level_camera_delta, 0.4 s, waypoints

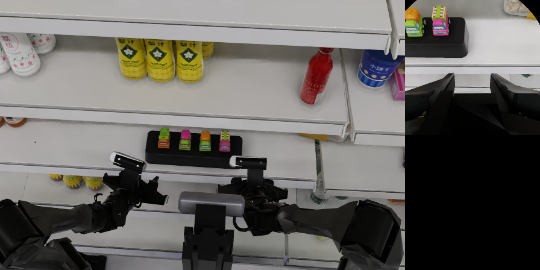R 117 1137 487, 2 76 65, 100 2 -6, 45. L -140 1148 503, 27 67 69, -93 0 36, 46. Camera 1248, 0 88 48, 100 0 0

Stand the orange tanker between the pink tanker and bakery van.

R503502500501501498501 L500500500500500500501
